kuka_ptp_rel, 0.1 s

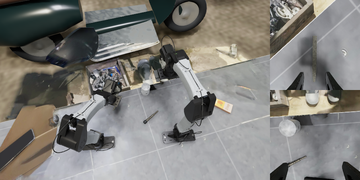R joints 13 92 95 -82 1 5, 307 -181 217, 18 2 -98, 14 -99 0, 92. L joints -24 76 44 -37 2 6, 255 132 73, 31 -18 -93, -50 -86 -1, 38. Camera -165 27 973, 48 -3 -88, -8 -100 -1

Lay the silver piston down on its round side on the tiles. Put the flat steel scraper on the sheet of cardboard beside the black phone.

R: PTP_REL {A1 2.54, A2 5.67, A3 3.68, A4 -0.94, A5 -0.58, A6 1.66}
L: PTP_REL {A1 -0.13, A2 0.20, A3 0.15, A4 0.00, A5 0.02, A6 -0.13}
L: GRIP(38.4)
